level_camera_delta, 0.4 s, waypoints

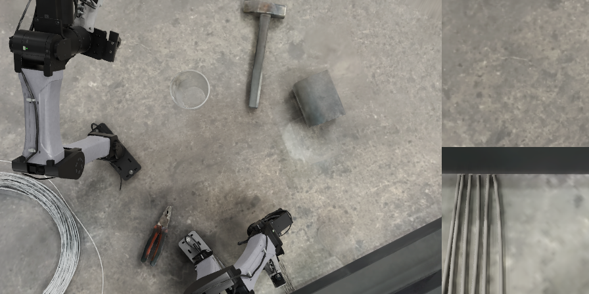R 154 1099 -326, 29 64 -71, -91 -5 -41, 11. L -298 822 314, 15 89 43, 94 0 -33, 92. Camera 1134, 0 100 5, 100 0 0

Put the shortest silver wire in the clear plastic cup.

R511522485502497496501 L500500500
